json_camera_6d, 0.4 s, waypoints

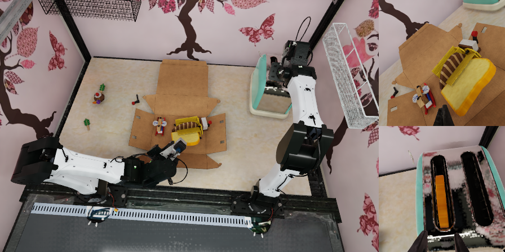R 360 -219 902, 12 -27 96, 98 16 -8, 29. L -69 66 847, 33 -59 74, 69 69 23, 0. Camera 915, 2 -50 -87
{"right": {"position": [0.360, -0.219, 0.902], "rotation": [0.136, -0.949, -0.283, 0.983, 0.165, -0.080], "gripper": 0.029}, "left": {"position": [-0.069, 0.066, 0.847], "rotation": [0.643, -0.429, -0.634, 0.689, 0.686, 0.234], "gripper": 0.000}}

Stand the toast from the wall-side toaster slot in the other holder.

{"right": {"position": [0.363, -0.216, 0.919], "rotation": [0.134, -0.954, -0.267, 0.985, 0.158, -0.070], "gripper": 0.028}, "left": {"position": [-0.069, 0.066, 0.846], "rotation": [0.639, -0.430, -0.637, 0.692, 0.683, 0.234], "gripper": 0.000}}
